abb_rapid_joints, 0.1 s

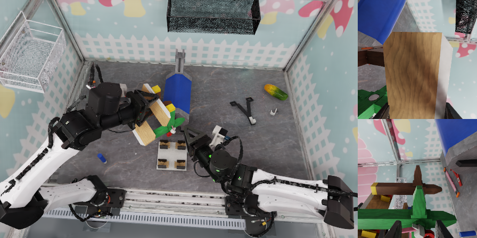R joints 73 54 28 21 36 96, 191 -30 262, 80 60 -8, -9 0 -100, 38. L joints -41 59 75 -43 3 -87, 234 86 360, 62 -63 -46, 31 -34 89, 55. Camera -145 -12 944, 49 2 -87, 6 -100 1
T_ROB_R: MoveAbsJ [72.6,53.6,28.4,20.6,35.8,95.5], vmax, fine, tool0;
T_ROB_R: g_MoveTo 37.5;
T_ROB_L: MoveAbsJ [-41.4,59.2,75.4,-43.1,3.4,-86.6], vmax, fine, tool0;
T_ROB_L: g_MoveTo 55.3;

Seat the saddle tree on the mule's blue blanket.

T_ROB_R: MoveAbsJ [71.8,53.4,28.0,22.1,35.1,95.4], vmax, fine, tool0;
T_ROB_R: g_MoveTo 37.9;
T_ROB_L: MoveAbsJ [-41.4,59.2,75.3,-41.9,3.2,-86.4], vmax, fine, tool0;
T_ROB_L: g_MoveTo 13.9;
